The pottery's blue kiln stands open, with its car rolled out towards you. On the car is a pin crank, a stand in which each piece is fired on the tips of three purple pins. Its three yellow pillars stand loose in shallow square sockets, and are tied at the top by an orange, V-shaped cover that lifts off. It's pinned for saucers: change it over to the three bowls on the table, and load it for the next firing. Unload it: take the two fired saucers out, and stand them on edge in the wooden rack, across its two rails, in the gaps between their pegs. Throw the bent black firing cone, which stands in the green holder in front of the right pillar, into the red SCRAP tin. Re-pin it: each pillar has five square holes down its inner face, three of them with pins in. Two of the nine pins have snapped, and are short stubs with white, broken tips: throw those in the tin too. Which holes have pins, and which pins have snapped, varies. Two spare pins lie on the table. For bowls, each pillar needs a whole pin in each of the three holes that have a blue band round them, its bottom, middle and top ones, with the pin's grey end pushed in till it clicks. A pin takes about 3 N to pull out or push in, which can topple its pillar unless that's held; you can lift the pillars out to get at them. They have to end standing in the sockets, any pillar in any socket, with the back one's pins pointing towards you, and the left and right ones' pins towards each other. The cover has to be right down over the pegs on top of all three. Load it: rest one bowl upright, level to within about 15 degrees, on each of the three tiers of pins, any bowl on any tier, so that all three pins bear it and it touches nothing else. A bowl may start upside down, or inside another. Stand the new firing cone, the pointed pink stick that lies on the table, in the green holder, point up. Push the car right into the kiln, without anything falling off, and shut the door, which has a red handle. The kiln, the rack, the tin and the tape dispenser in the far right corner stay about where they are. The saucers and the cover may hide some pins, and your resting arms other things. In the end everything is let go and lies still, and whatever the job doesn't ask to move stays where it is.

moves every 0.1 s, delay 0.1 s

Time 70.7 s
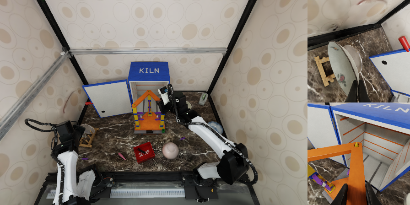C550 R504653382443535574579501561026 L386676345464564568547449573003

L498502505
L498502505
L498502504
L498503504
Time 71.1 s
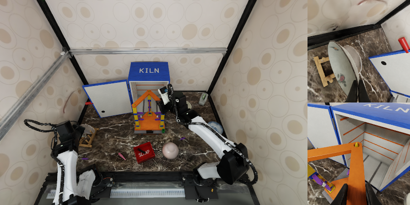C550 R504653382443535574579501561026 L386676345464564568545448573003

L498503504
L498503504
L498503504
L498503504
L498502503
L499502502
hold
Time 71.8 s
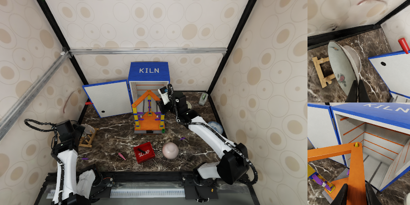C550 R504653382443535574579501561026 L385676346464564568545448572003

L500502500
L500502500
L500503499
L500503499
L500503499
L500503500
L500503499
L500503499
L500503499
L500503499
L500503499
L500503499
L500514499500501500500
L499526499501501500500
L500534498501502500500
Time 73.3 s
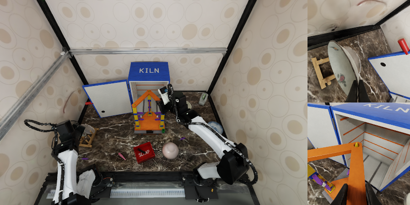C550 R504653382443535574579501561026 L385678346464563568544447572003

L500531498502503501500
L500515502504503502500
L499510503504503503500
L499510502503502503500
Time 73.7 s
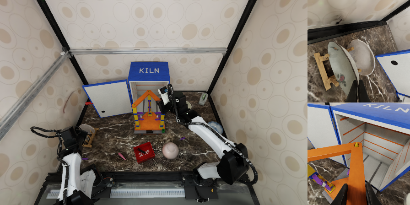C550 R504653382443535574579501561026 L385689344465564568543447573003

L500512500502502503500
L500512500501502502500
L500508501501502502500
L500507501501502502500
